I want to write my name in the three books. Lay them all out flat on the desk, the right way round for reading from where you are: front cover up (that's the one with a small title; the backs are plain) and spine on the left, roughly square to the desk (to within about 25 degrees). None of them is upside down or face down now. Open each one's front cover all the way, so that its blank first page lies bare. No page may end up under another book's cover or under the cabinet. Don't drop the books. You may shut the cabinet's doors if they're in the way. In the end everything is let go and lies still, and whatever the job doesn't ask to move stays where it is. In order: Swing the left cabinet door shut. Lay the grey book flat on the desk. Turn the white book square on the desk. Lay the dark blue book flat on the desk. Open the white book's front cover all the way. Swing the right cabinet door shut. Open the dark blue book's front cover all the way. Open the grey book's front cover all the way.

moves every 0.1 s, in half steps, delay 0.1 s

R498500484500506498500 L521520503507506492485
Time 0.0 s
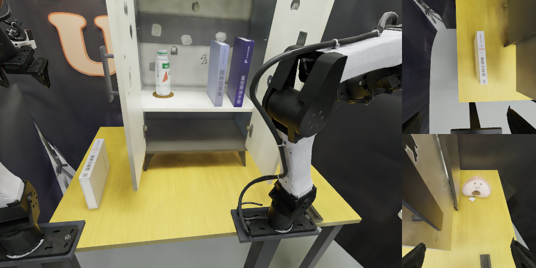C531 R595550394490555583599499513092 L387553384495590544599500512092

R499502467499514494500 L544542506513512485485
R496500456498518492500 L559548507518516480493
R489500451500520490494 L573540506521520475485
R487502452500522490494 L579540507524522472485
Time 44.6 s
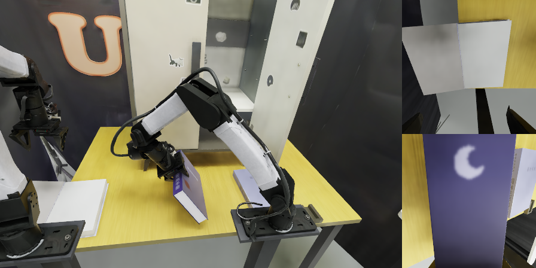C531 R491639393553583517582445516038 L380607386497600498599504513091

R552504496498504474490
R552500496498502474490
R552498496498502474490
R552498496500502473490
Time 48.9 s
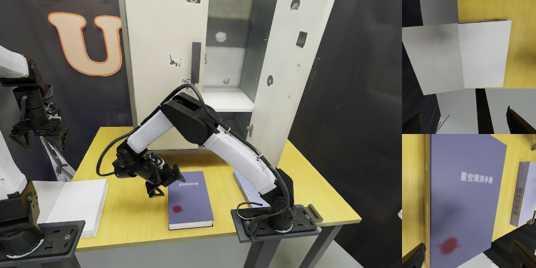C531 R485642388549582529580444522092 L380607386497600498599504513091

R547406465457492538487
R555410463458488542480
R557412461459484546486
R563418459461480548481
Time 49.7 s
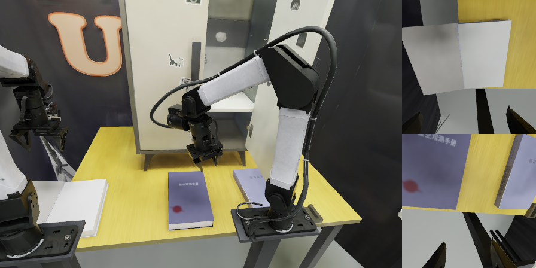C531 R516613382520598508590478538041 L380607386497600498599504513091

R510476473483480535500
R512474473487480534487
R524474470489480533487
R542466468490480537493
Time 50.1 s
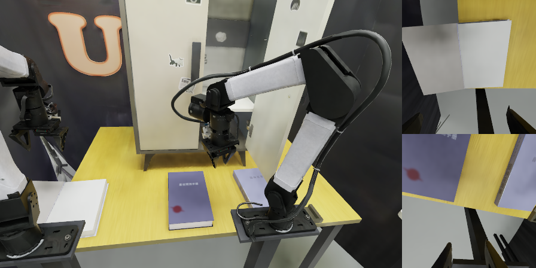C531 R523609380511599506590488542031 L380607386497600498599504513091

R513474477493482534500
R513478477497480533486
R522478470499480533487
R532472470502480534494
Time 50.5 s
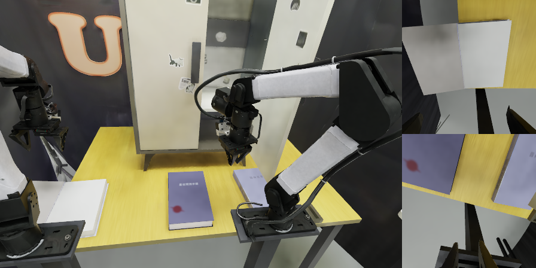C531 R536604376501600507590496543015 L380607386497600498599504513091

R531466475510478535486
R531470475514476534486
R518476480513476530500
R515474486520474526500
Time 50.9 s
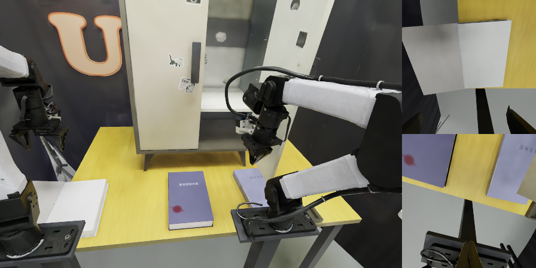C531 R548599372493599513590501543000 L380607386497600498599504513091

R518470488526472525500
R522468497531474520500
R518462508538470514500
R518460525541466509500
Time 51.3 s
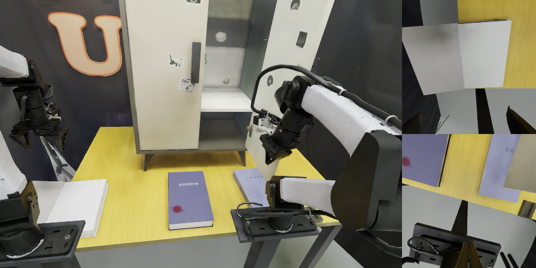C531 R557595369490597524591499541000 L380607386497600498599504513091

R518454537544466506500
R521444549551462501500
R522434554558462495500
R523426558565460490500
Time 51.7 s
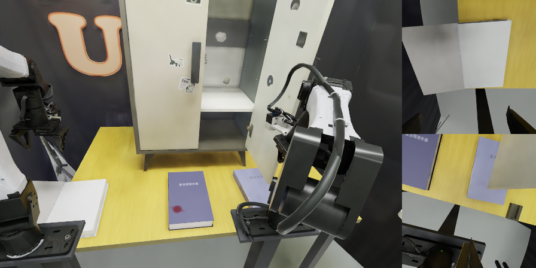C531 R566592370492593536591492542000 L380607386497600498599504513091

R526420560570460482500
R526416562573462478500
R526412560576466473500
R523412558576472473500
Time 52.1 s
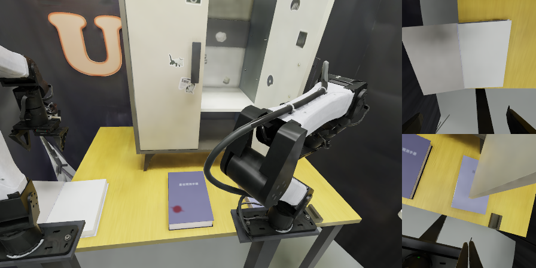C531 R573587373496584554588477542000 L380607386497600498599504513091

R522412554576476473500
R520418553573482480500
R519426549568486485500
R506442544553486490500
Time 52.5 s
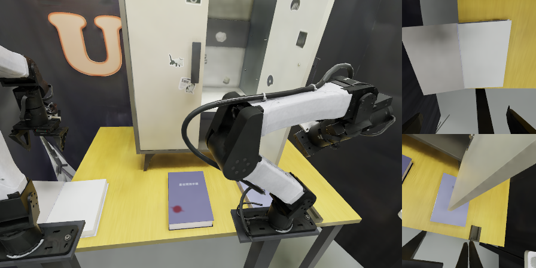C531 R578580376504568573586460533000 L380607386497600498599504513091

R507458539546488502500
R510466535541492509500
R515470531540494514500
R515472529536494514500
